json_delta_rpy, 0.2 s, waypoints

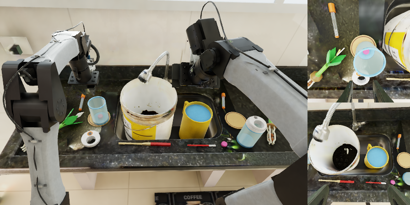R 354 -147 319, 63 1 -77, -2 -100 -3, 92. L 452 221 179, 15 0 -99, -2 -100 0, 32. Camera -120 6 702, 70 -6 -71, -4 -100 4

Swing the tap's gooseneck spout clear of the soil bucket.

{"right": {"position": {"x": 14.3, "y": 20.5, "z": -20.7}, "rotation": {"roll": -1.1, "pitch": -0.9, "yaw": -3.0}}, "left": {"position": {"x": 6.2, "y": 18.7, "z": 19.7}, "rotation": {"roll": -0.1, "pitch": -1.6, "yaw": 2.2}, "grip": 0.34}}
